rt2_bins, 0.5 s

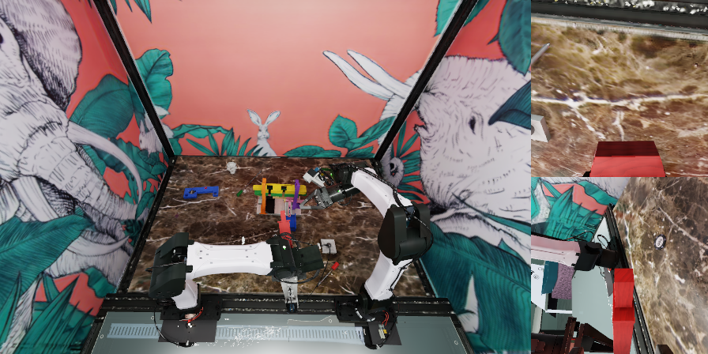R 276 -84 232, -26 91 -34, 47 -18 -86, 42. L 93 -35 124, 22 -20 -95, -3 98 -21, 36. Camera -129 56 874, 64 -1 -77, 1 -100 1

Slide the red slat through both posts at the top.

0 122 156 113 132 131 126 145 128 128 128 128 128 128 197
